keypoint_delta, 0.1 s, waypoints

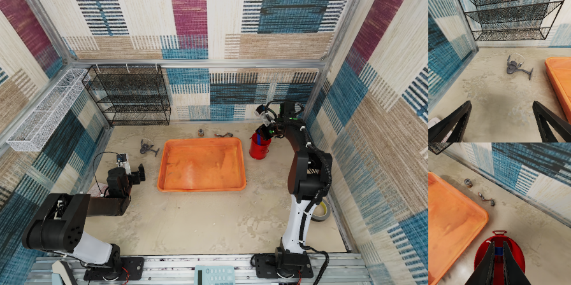R 206 719 652, -44 71 55, 79 2 61, 15. L -393 781 490, -19 38 90, 98 11 16, 99. Camera 869, -1 78 63, 100 1 0

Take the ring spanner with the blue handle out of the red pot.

R522474469487457534476456525 L500500500
